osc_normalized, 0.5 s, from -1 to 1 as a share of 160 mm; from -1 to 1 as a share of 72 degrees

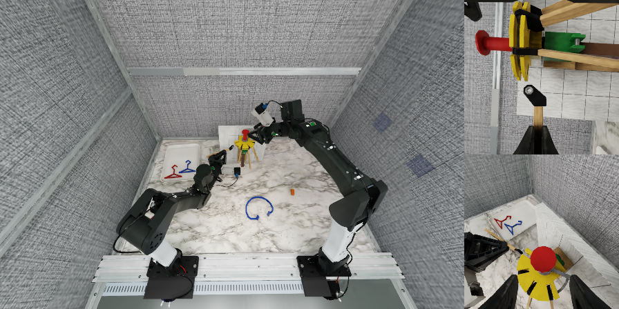R 458 -27 336, 48 72 -50, 83 -56 0, 54. L 428 104 227, 92 -38 6, 4 -6 -100, 9. Camera -57 67 796, 64 0 -77, 0 -100 0

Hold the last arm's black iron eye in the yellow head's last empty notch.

[0.000, 0.000, 0.000, 0.000, 0.000, 0.000, -0.19, 0.004, 0.000, 0.005, -0.003, 0.000, 0.004, 1.00]
